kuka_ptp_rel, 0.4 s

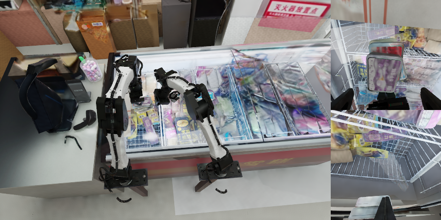R joints 27 141 114 -59 -25 104, 405 53 9, -12 40 -91, -97 -24 2, 0. L joints -10 117 105 -75 4 -106, 397 147 123, 4 -8 -100, 100 9 3, 94. Camera -165 35 956, 49 -3 -87, -8 -100 -2

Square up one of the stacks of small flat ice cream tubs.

R: PTP_REL {A1 -0.09, A2 0.11, A3 0.55, A4 -0.63, A5 -0.06, A6 -0.34}
